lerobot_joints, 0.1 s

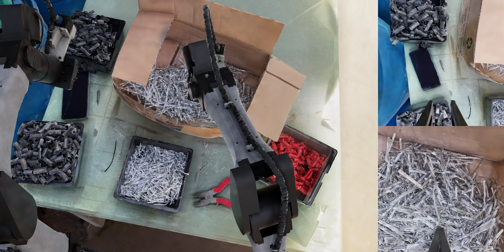R joints 31 134 115 -48 16 27, 491 14 84, 46 -3 -89, 1 -100 4, 1. L joints 19 97 89 -57 9 19, 394 338 203, 45 -2 -89, -3 -100 0, 24. Camera 51 -32 896, 37 9 -92, 24 -97 0
{"right_j1.pos": 30.9, "right_j2.pos": 133.8, "right_j3.pos": 114.7, "right_j4.pos": -47.8, "right_j5.pos": 15.5, "right_j6.pos": 26.6, "right_grip.pos": 1, "left_j1.pos": 18.8, "left_j2.pos": 97.3, "left_j3.pos": 89.4, "left_j4.pos": -56.8, "left_j5.pos": 9.5, "left_j6.pos": 18.7, "left_grip.pos": 25}

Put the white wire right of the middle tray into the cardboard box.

{"right_j1.pos": 31.2, "right_j2.pos": 134.2, "right_j3.pos": 116.0, "right_j4.pos": -44.4, "right_j5.pos": 14.0, "right_j6.pos": 23.8, "right_grip.pos": 0, "left_j1.pos": 18.8, "left_j2.pos": 97.3, "left_j3.pos": 89.4, "left_j4.pos": -56.8, "left_j5.pos": 9.5, "left_j6.pos": 18.7, "left_grip.pos": 26}
